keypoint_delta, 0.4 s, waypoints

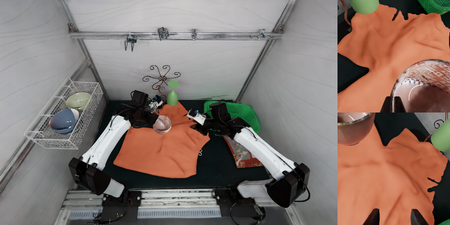R 143 616 444, -60 65 47, 44 -22 87, 37. L -68 595 470, 44 77 47, 76 -3 -65, 5. Camera 877, 1 76 65, 100 -1 0

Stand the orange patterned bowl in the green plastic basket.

R439466506515522431470528431 L567540559535492452555493454
